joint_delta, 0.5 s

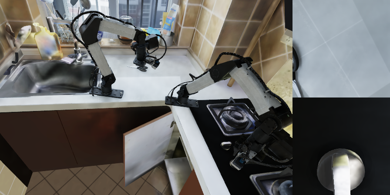R joints -148 126 104 -70 2 74, -356 -449 53, 1 4 -100, 67 74 3, 45. L joints -60 72 54 -59 -16 47, 160 41 116, 34 -5 -94, -90 26 -34, 0. Camera -760 -41 663, 76 3 -65, 11 -99 8

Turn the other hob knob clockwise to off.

R494518493526518479501 L464509526476540507500
